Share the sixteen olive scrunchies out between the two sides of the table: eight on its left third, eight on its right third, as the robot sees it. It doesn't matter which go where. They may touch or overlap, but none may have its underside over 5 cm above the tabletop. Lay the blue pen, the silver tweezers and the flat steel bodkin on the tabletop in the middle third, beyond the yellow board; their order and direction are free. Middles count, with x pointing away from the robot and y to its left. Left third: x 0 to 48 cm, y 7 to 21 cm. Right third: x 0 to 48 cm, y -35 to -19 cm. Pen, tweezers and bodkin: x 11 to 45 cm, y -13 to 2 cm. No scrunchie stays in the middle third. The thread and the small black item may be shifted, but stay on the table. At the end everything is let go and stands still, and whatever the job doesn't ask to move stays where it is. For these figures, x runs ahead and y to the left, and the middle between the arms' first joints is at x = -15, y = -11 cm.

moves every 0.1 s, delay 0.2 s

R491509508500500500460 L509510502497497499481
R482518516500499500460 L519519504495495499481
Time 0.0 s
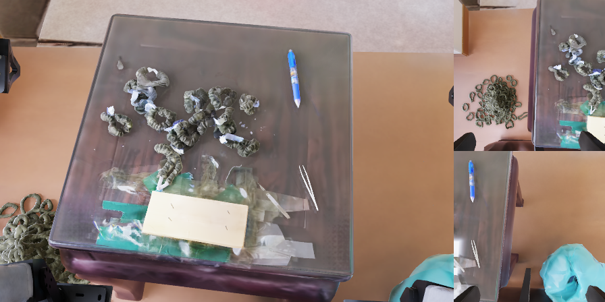C564 R590634336500588547600502496082 L415631346503587550600501493088

R484517515500500500472 L517517504496495499490
R484516519502501499491 L518518506496492498500
R485517523503503499495 L517519508496488498500
R478524527503502499500 L524525509495488498500
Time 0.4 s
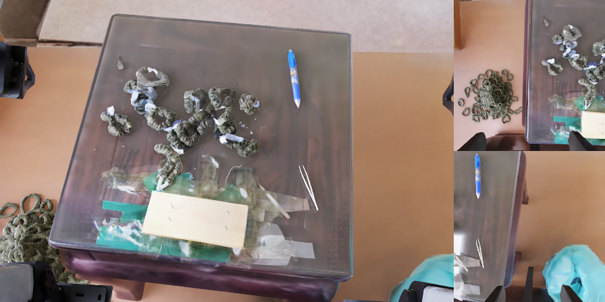C564 R584640340498589546600503500044 L422638347503590544600499494074

R478526529503503499500 L526528510494487498500
R479525531503503499500 L524528511494485498500
R479524532504504499500 L524528512494485498500
R487515525504504499500 L515519509496487499500
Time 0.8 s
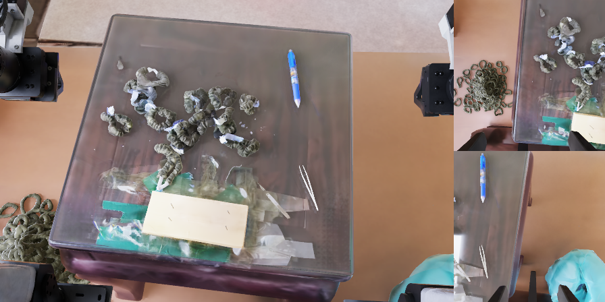C564 R575649347497589545600503502044 L432647348502593536600498501074

R486515524504504499500 L516519508496487499500
R484517526504503498500 L518521507496487499500
R478524528503502498500 L525527507494487499500
R485520522502502499500 L517522506495490499500
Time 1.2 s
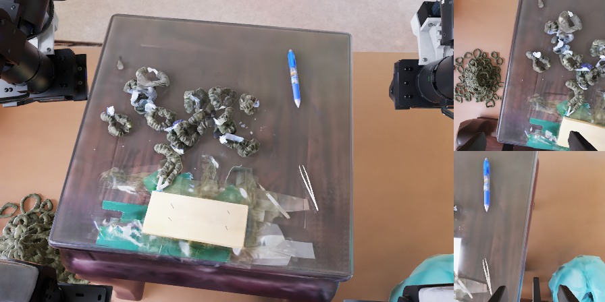C564 R570654353497588547600502502044 L438652350500595532600497509074

R486519522502503499500 L517521506495489499500
R484518524503503499500 L519522506495488499500
R477524528503502499500 L526528506493488499500
R483520521502502499500 L519523505494490500500
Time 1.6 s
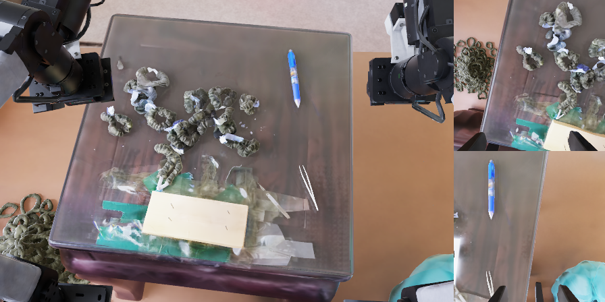C564 R563662360497588546600502503044 L446661352499597524598496518074

R484520521502503499500 L518522504494490500500
R483519523503503499500 L520522504494489499500
R477525527503502499500 L526527505493489499500
R483519521503502499500 L520520504495491499500
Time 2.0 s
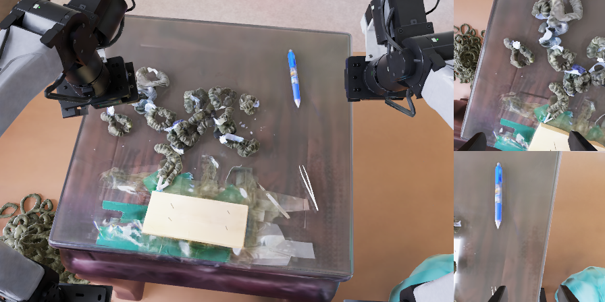C564 R557669366497589546600502504044 L453669353498599517597498525074

R483517523503502499500 L522518505495490498500
R482516525504502499500 L525517506495489497500
R476522529503501499500 L531523506493489497500
R481513525504502499500 L526518504494492497500
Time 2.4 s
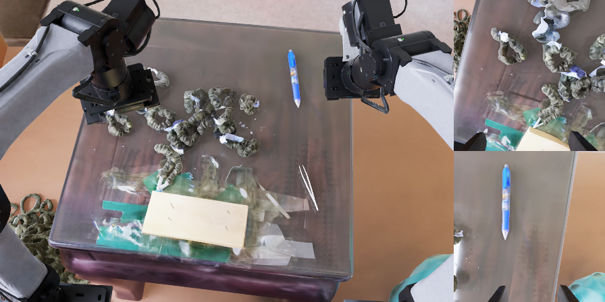C564 R551678371497589545600501505044 L459677355496599511595500533074

R483505526506502500500 L524514502495492496500
R485500526507502500500 L521510502496492496500
R484503527506502500500 L522511503495492497500
R484506523505502499500 L521512502495493497500
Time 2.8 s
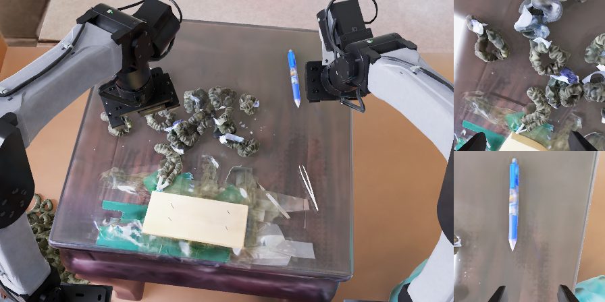C564 R546683375497589545600501506044 L464682356497600508593500538074

R487505520504502499500 L518510500495494498500
R491499516504502499500 L513505498496495498500
R493497516504502500500 L512503499496496498500
R494497515504502500500 L511503498496496498500
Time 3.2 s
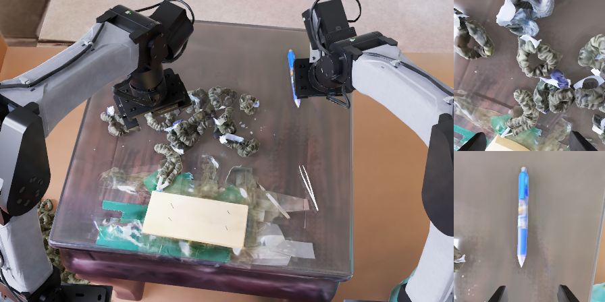C564 R542687379497589545600500506044 L469686357498600504591500542074

R493500514504502500500 L511505498496497499500
R492501514503502499500 L511506497496497499500
R491501514503502499500 L512505497496497499500
R492500514504502499500 L511504497496497499500
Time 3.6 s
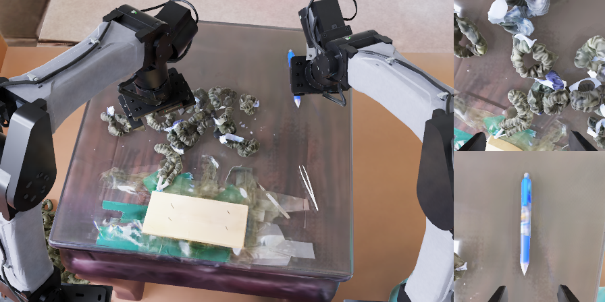C564 R541688381497589546600501506044 L470688358498600503590500544074

R495498511504502499500 L509502497496497499500
R497496510503502499500 L507501497497498499500
R498496509503502499500 L506500496497498499500
R498497508503502499500 L505500496497498499500
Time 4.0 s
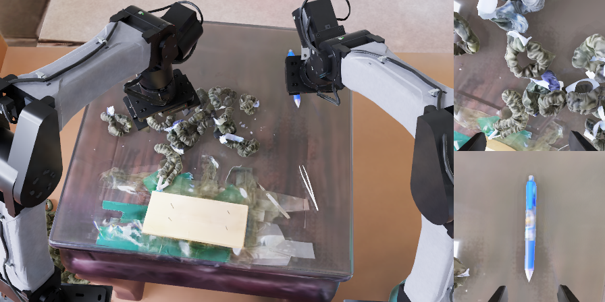C564 R540689382497588547600501506044 L472689358499600502589500545074

R498497508503502499500 L505500496497498499500
R498497508502502499500 L505500496497499499500
R498497507 L504500496497499500500
R499497504 L502500495497500501500
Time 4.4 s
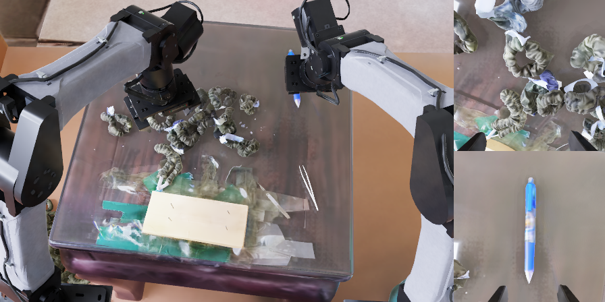C564 R539689383497588547600500505044 L473689358500600502589499546074

L499500494497500501500
L497500494
L497500496
L498500497
